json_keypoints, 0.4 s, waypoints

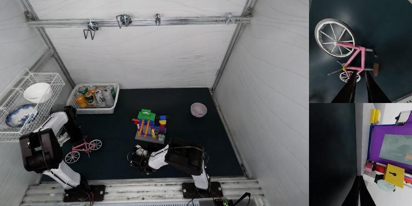R 246 -61 20, 87 -20 -45, 44 -8 89, 0. L 258 394 70, -12 7 -99, 82 57 -6, 18. Camera -138 -58 879, 65 -1 -76, -2 -100 -1
{"right": {"points": [141.6, -37.6, 73.5, 241.8, -60.3, 10.7, 250.6, -61.8, 28.6]}, "left": {"points": [272.9, 385.4, 189.3, 274.1, 404.4, 69.3, 242.7, 382.7, 71.6]}}

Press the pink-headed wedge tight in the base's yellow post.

{"right": {"points": [143.3, -34.4, 79.5, 245.2, -57.1, 19.4, 253.5, -58.9, 37.5]}, "left": {"points": [272.7, 385.4, 189.3, 273.5, 404.2, 69.3, 242.8, 382.8, 71.6]}}
